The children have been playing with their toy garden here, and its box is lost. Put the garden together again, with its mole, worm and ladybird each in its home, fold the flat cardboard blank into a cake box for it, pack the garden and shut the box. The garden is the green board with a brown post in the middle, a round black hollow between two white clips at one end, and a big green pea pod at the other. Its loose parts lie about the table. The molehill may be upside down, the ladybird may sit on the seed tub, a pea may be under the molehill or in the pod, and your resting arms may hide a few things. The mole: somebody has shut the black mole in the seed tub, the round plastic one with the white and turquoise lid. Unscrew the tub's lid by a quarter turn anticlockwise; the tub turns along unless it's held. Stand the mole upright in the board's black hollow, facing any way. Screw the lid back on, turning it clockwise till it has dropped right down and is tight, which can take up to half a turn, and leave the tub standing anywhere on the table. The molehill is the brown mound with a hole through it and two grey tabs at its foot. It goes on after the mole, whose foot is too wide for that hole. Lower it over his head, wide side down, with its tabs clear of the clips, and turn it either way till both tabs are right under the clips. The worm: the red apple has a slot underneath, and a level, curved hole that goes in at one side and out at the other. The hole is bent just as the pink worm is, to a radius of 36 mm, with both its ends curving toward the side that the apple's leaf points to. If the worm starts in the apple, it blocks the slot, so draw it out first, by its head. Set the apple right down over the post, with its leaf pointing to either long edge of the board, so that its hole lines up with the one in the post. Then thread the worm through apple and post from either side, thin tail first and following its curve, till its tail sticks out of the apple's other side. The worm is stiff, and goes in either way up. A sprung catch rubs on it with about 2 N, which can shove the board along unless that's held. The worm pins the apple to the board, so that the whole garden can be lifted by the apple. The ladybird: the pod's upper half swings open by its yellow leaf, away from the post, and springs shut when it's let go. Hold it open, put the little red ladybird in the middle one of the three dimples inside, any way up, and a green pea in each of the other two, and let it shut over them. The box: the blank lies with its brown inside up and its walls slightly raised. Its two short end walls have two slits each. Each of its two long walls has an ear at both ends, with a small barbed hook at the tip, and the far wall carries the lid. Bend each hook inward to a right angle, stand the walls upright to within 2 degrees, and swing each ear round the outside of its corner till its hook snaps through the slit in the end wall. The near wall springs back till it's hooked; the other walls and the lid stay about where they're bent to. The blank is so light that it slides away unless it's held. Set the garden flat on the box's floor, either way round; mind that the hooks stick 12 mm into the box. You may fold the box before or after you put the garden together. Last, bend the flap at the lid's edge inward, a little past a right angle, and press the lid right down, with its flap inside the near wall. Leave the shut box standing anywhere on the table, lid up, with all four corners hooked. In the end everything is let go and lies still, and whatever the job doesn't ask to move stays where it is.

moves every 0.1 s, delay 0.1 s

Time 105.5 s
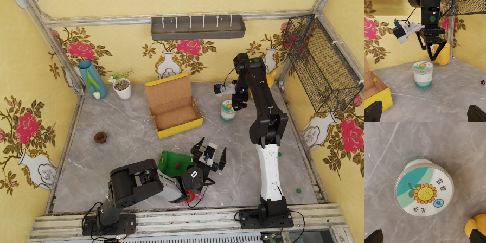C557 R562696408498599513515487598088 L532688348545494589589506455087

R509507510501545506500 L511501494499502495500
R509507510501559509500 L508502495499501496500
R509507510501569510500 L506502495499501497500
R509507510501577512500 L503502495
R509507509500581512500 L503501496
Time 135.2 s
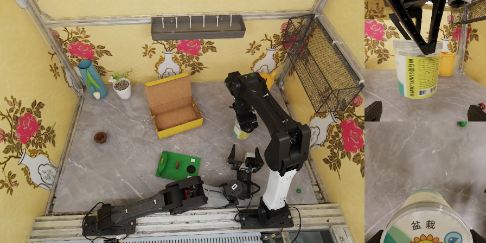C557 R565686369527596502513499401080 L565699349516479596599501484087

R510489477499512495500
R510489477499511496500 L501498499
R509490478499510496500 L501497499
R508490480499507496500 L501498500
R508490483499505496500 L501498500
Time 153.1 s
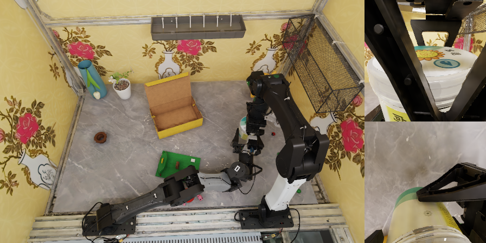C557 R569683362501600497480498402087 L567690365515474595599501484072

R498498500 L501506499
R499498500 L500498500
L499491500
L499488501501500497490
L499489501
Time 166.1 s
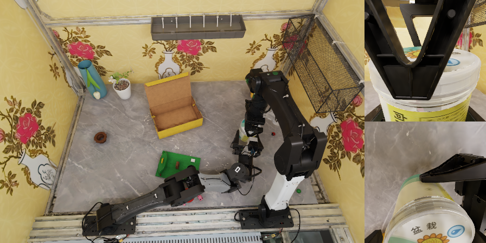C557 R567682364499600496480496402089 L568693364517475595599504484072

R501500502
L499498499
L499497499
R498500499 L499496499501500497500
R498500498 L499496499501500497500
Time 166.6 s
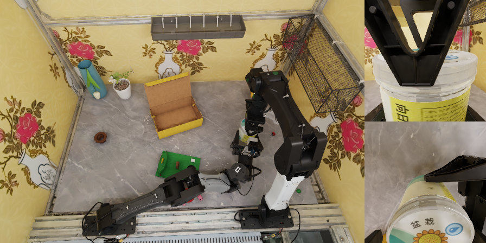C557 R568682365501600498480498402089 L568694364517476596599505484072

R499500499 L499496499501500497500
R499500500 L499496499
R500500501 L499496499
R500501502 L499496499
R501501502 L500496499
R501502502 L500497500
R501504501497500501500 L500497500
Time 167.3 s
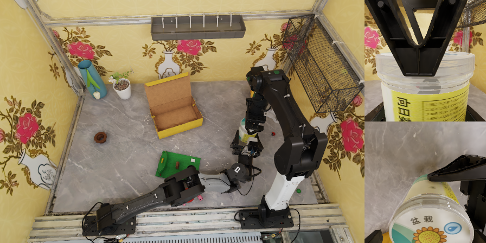C557 R568680366500600500480500402089 L568694364517475595599504484072

R500506500496500501500
R499507499496500501500
R499507498496500501500 L499498500
R499507497496500501500 L500497500
R499507497496500501500 L500497500
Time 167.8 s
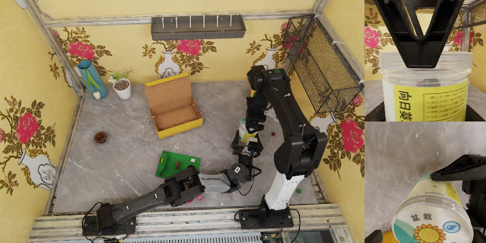C557 R568680367500600501480501402089 L568694364516475595599504484072

R499507498496500501500 L500497499
R499507497496500501500 L499497500
R499507497496500501500 L500498500
R499507497496500501500 L500498499
R499507498496500501500 L499498500
R499507497496500501500 L500498500
R499507497496500501500 L500498499
R499507497496500501500 L500498500500500499490
R499507496496500501500 L500498500
R498507495496500501500 L500498500
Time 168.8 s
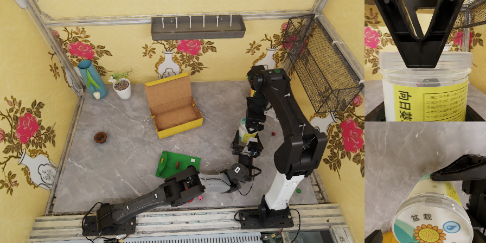C557 R568680367500600501480501402089 L568694364516475595599504484072

R498508494496500501500 L500498500
R498508494496500501500 L500498501502500499490
R498508494496500501500 L500498502504500498490
R498508494496500501500 L500498502506500498490
R498508494496500501500 L500499503507500499490
R498508494496500501500 L500499504508501500490
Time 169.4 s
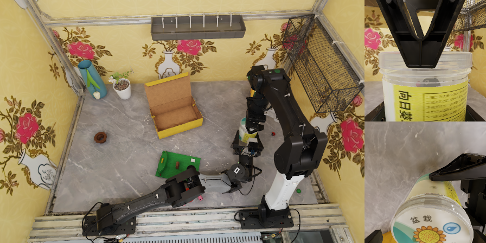C557 R568680366500600500480500402089 L568694364515472595599502485072

R498507495497500501500 L500500505509501500490
R499507496497500501500 L501500504507502501490
R499507496497500500500 L501501504505502501490
R499507496 L501502503503502502490
R499507496 L501502503503502502490
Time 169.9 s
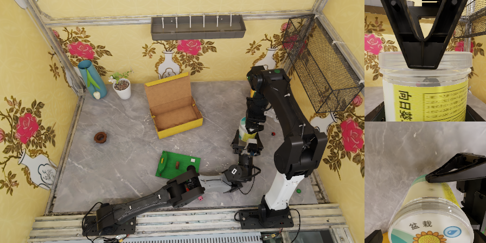C557 R568680366500600500480500402089 L568693365513466593599501486072

R499507496 L502502503503502502490
R499507496 L502503503503502502490
R499507496 L502503503503502502490
R499507496 L502503503502502502490
R499507496 L502503503502502502490
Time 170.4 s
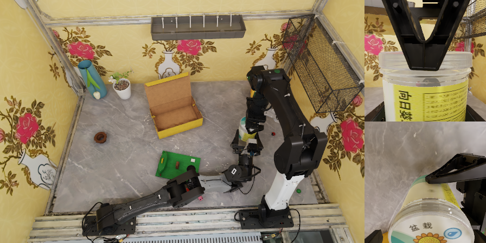C557 R568680366500600500480500402089 L568693365513466593599501486072

R499507496 L502503503502502502490
R499507496 L502503503502502502490
R499507496 L503503502502502502490
R499507496 L503504501502502503490
R499507496497500500500 L504506501501502504490
R498506496 L504507501500502504490
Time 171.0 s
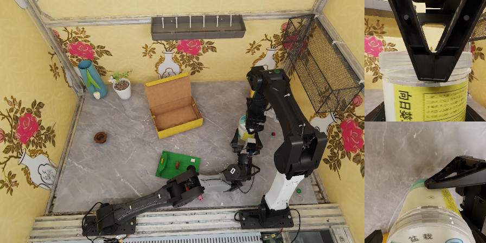C557 R568681366500600499480499402089 L567691366513464592599499486072

R498504497 L505509501500501505490
R497502497 L506510500499501506490
R497501496 L506509500499501506490
R497501496 L505509500499501505490
R497501496 L505509500499501505490
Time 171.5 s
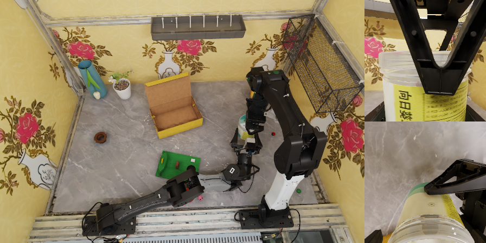C557 R569682366502600499480499402089 L567691366513463592599498485072

R496500497 L504509500499500505490
R496500497499500503500 L504508500499500505490
R496500497499500503500 L503508500498500504490
R496500497499500503500 L503507501498500504490
R495498498 L503506501498499504490
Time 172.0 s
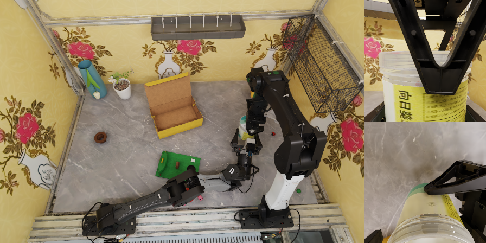C557 R569683366502600498480499402089 L567692366515462591599499483072

R495497498 L502505501498499504490
R495497498 L502504501498499504490
R495497498 L502505501498499503490
R496497498 L502503501498499503490
R497497497
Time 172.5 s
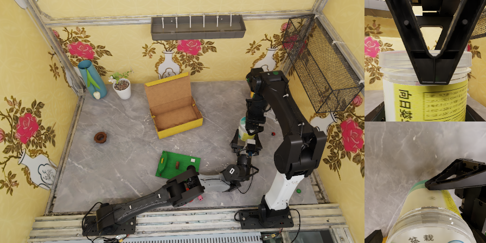C557 R569683366501600499480499402089 L568693366516463592599501483072

R498497496
R499497496 L499497501
R500497496 L498496501
R500497496 L498496501
R500498496 L497496501
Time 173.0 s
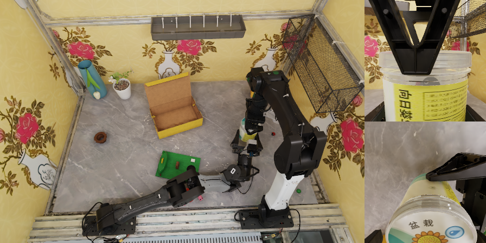C557 R568682366499600499480499402089 L569694365517464592598504483072

R501499496 L497496501
R501499497 L497496502
R501499497 L497496502
R501499497 L498496502
R501500498 L498496502
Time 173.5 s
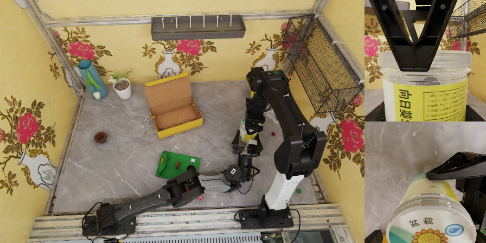C557 R568682366499600499480499402089 L569694365517465592598503483072

R501500498 L498496502
R501500498 L498497502
R501500498 L498497502
R502501497496500500500 L498497502
R502503495492500500500 L499497501
R502503496493500500500 L499498501
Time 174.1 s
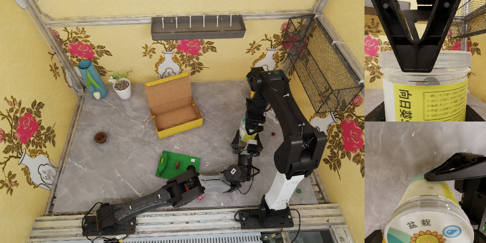C557 R568681366499600498480498402089 L569694365517465592599503483072

R501507497493500500500
R501509496494500501500
R501508497495499501500
R501507498495499501500
R500507498496499501500
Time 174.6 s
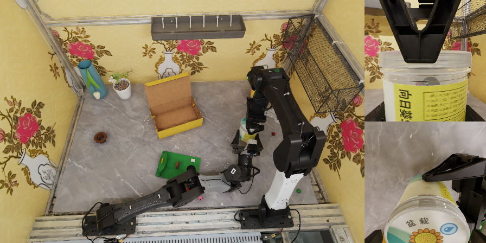C557 R568681365499600496479496402089 L568694365516465592599503483072

R499507498496499501500
R499504498497499501500
R500503497
R500502497
R500500497
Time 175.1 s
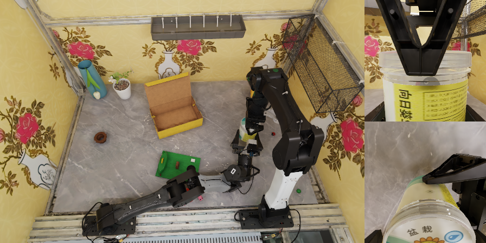C557 R568683366498600494480493402089 L568694365516465592599502483072

R500500497
R500500497
R500500497
R500500497
R500500497
R500500497
R500500497
R500500497499500499494
R500500497499500499494
R500500497499500499488
R502500499499500499488
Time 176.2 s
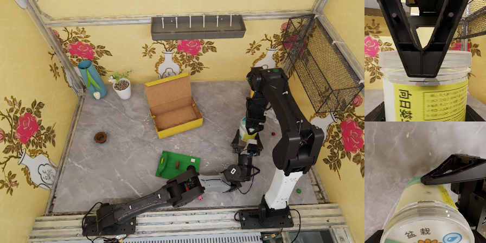C557 R568682365498600493480492402082 L568693365516464592599502484072

R502500500500500499488
R502500499500500499494
R501500499500500499494
R501500500500500499494
R501500500500500499504
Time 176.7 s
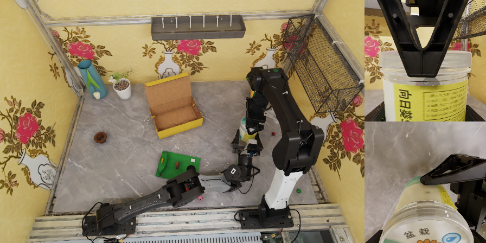C557 R568682365498600493480492402081 L568693365516464592599502484072

R502500500
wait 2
R501500500500484500500
R501500500500467501500
R501500500500452502500
R502500500501442503500
R502500500501437503500
R501500500501436504500
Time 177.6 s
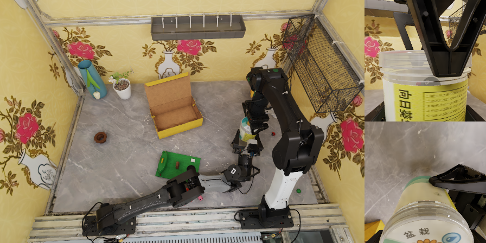C557 R569683365498600492518492402081 L569693365516465592599503484072

R500500500501437504500
R500500500501437504500
R500500500501438504500
R499500500501438504500
R499500500501438504500
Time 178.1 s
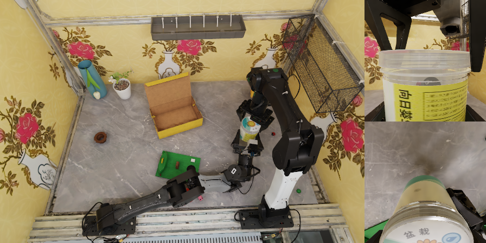C557 R569683365499600492580496440081 L569693365517465592598504483072

R499500500501438504500
R499500501501454503500
R499500500501471502500
R499500500501485501500
R499500500501492501500
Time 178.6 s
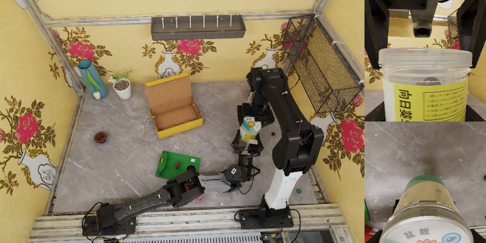C557 R569683365499600491600500491081 L569693365517465592599503483072

R499500500501495501500
R500500500501496501500
hold
hold
hold
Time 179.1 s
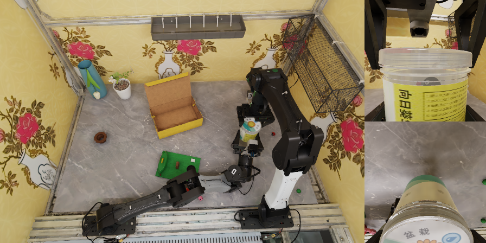C557 R569683365500600491600500497081 L569694365517465592599503483072

R499499502 L499498501
R499499502 L499498501
R499499502
R499494502502501500500
R499490502504501501500
R499484502506501501500
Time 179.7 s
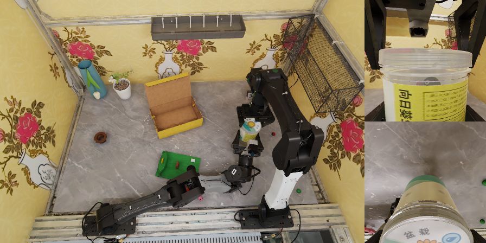C557 R569683365499600491600500498081 L569694365517465592599503483072

R499479503508501501500
R501469504513501501500
R503459506517501501500 L500503502
R518464507515501500500 L500505503498498503490
R532475507511501499500 L502507503498498504490
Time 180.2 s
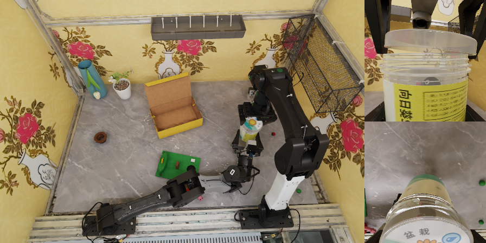C557 R569676364499600500600501499081 L568691364516462591598499482072

R541489506505501499500 L504507502498499505490
R542498506502500498500 L505507500499500505490
R541500506 L505507500499500505490
R541502507500498499500 L505506500499500504490
R528502508 L504505499
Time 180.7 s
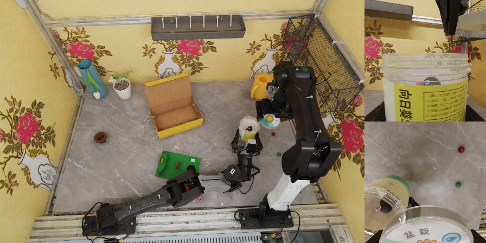C557 R586673365501600505600499495081 L568692365515463592599500483072

R522514509498497501500 L502503499
R520524508495497502500 L501504499
R521531508494498503500 L501504499
R518541510496499502500 L500502499501500500490
R511545513 L500499499
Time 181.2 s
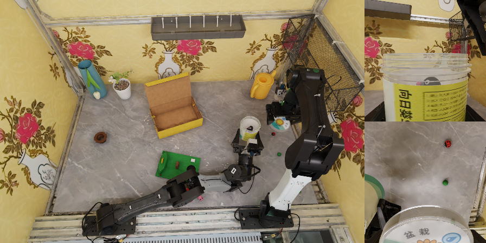C557 R596679363501600496600499496081 L569692365516464592599502484072

R507547519505499500500 L500497499502500500490
R506530525510499499500
R507528529513500499500 L500500498503501500490
R507531529513500499500 L500499498503501500490
R508540526512501499500 L500497498504501500490
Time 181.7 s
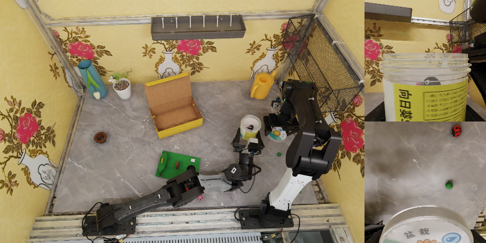C557 R598696360499599487600501498081 L569690365515463592599502484072

R507527527512501499500 L501498499504501499490
R508528529513501499500 L501500499503502499490
R509532530513501499500 L501504499503502500490
R508541525511501499500 L501508499502502501490
R507530526510501499500 L501508499502502501490
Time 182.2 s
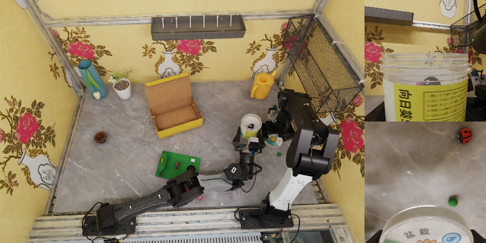C557 R599709360500599489600500498081 L568687365514461591599500485072

R507528528511501499500 L501508499502502501490
R507526528511501499500 L501508499
R506528524509501500500 L501508500
R506525523508501500500 L500506500
R506521523509501500500 L500503501
